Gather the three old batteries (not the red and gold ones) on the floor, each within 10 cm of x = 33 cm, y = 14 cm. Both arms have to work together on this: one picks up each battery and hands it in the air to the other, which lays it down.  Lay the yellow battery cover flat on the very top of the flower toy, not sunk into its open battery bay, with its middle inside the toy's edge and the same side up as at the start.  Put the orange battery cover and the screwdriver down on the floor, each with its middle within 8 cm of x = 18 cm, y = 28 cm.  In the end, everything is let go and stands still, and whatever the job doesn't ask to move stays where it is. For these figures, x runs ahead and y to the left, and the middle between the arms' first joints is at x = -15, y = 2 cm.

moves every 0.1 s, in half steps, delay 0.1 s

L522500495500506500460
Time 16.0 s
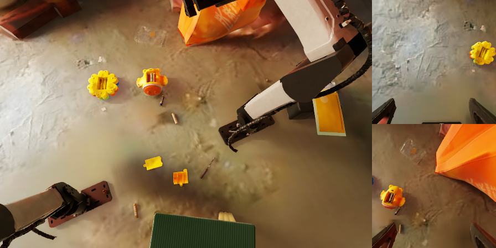C571 R507601368481588543591499542093 L373603301481589541591500542093

L546502489500514500460
L594506477499528497460
L634508463499538497479
L661516454495548493488
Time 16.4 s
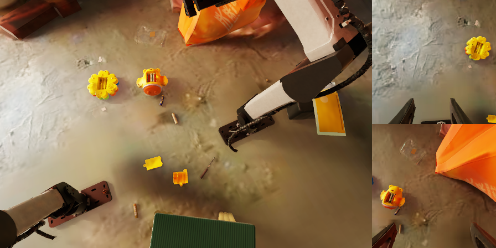C571 R507601368481588543591499542093 L381604301485589542595501533040

L667526445488552488500
L660540445480554486500
L658550446476556486500
L654554444471556490500
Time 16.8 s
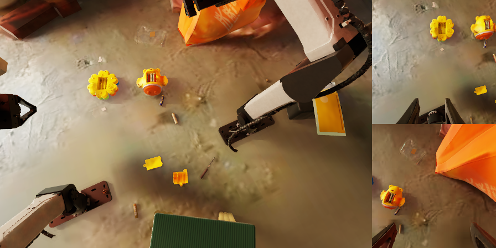C571 R507601368481588543591499542093 L409607295504591542600497497034

L651554442471556495500
L646554447471550499500
L642560451471544504500
L640562459474532507500
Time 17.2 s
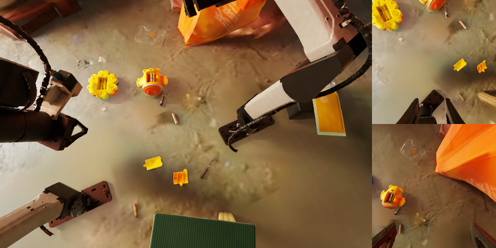C571 R507601368481588543591499542093 L440616286520596521589491455034

L641564466477524511500
L642566469482512514500
L643568472484506514500
L644568474489498514500
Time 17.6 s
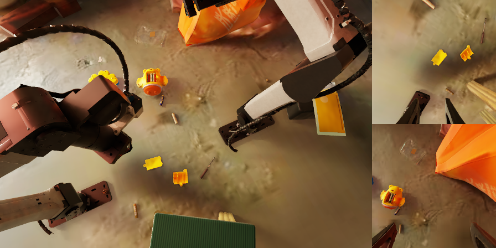C571 R507601368481588543591499542093 L461627279515599506581491441034

L645562477494492513500
L645566477497486512500
L641572475498484513500
L631582477500484513500
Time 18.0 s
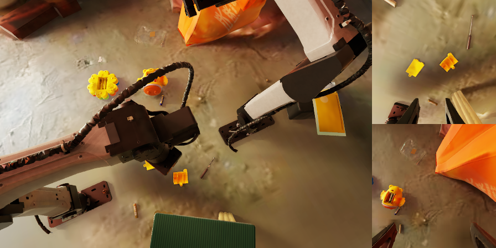C571 R507601368481588543591499542093 L485640274506600499579495439034

L626588479502484514500
L604588482502488510500
L588588485504492506500
L555578491503494504500
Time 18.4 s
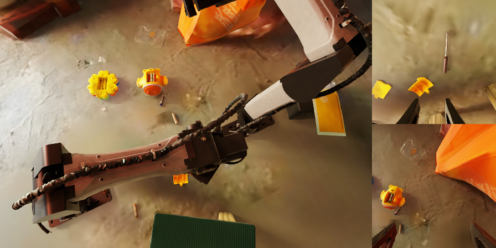C571 R507601368481588543591499542093 L506656270500600498581499442034

L540568495504496502500
L524548501
L513536502
L502524501
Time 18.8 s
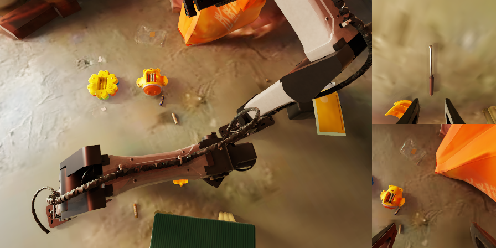C571 R507601368481588543591499542093 L513666268500600499582499442034

L493518501502498505500
L486518497500498509500
L481518498501498512500
L481516498501498512500
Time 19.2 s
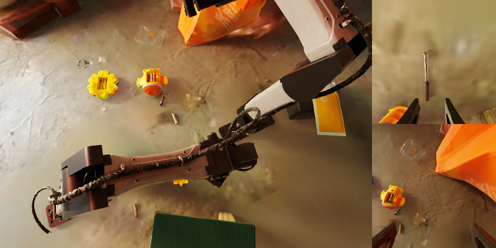C571 R507601368481588543591499542093 L515667269503600500582497443034

L481516498501498512500
L479516497499500511500
L480516495499500511500
L482514496499500511500
L484512497500500509500
L484512497500500509500
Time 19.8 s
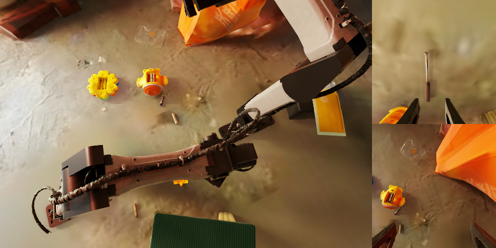C571 R507601368481588543591499542093 L515667269502600500582498443034

L484510497500500509500
L484510497500500509500
L484510497500500509500
L484510497500500509500
L484510497500500509500
L486508497498498508500
L486506497498498508500
L490504497
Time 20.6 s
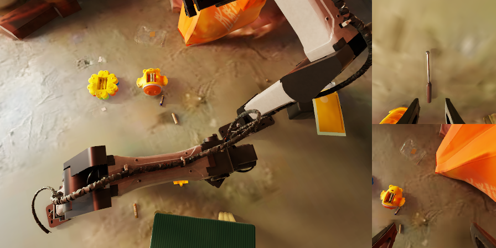C571 R507601368481588543591499542093 L514669269500600500582500443034

L494500499
hold
hold
hold
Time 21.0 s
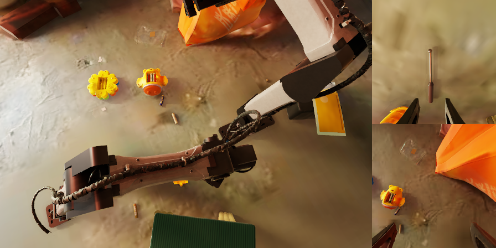C571 R507601368481588543591499542093 L513669269498600500582501443034

hold
hold
hold
hold
L504496502
